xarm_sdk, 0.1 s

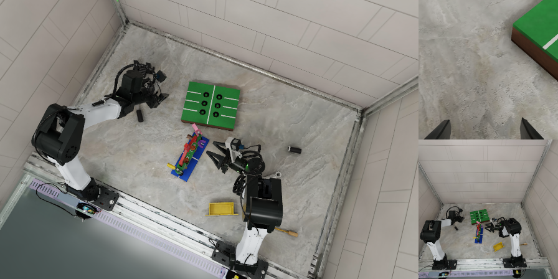R 329 -57 87, 16 99 -4, -92 17 36, 48. L 481 237 55, 69 -26 -67, -45 -88 -12, 59. Camera 128 -128 1012, 24 10 -97, 40 -92 0
right.set_servo_cartesian([329.3, -56.5, 87.2, 97.0, 68.4, 177.3])
right.set_gripper_position(425)
left.set_servo_cartesian([480.5, 236.8, 54.6, -169.9, -47.0, -34.7])
left.set_gripper_position(529)

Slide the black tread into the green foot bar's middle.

right.set_servo_cartesian([329.5, -56.5, 87.3, 97.0, 68.5, 177.2])
right.set_gripper_position(428)
left.set_servo_cartesian([499.9, 298.9, 50.5, -171.4, -54.7, -14.6])
left.set_gripper_position(542)
